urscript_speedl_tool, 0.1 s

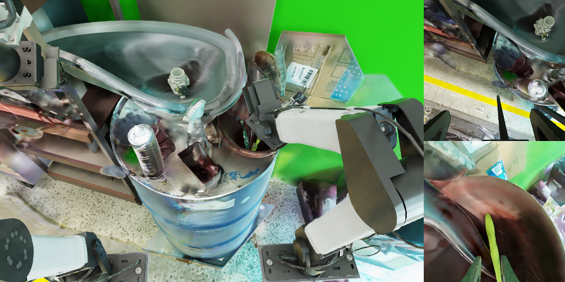R 155 609 451, 21 78 59, 68 32 -66, 23. L -315 343 359, -4 86 50, 100 1 6, 92. Camera 715, -1 83 55, 100 1 0

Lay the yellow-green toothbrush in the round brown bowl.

speedl(in_tool([0.089, -0.026, -0.102, 0.02, -0.02, 0.00]), a=5) # right
rq_move(193) # right
speedl(in_tool([0.000, 0.000, 0.000, 0.00, 0.00, 0.00]), a=5) # left
rq_move(0) # left
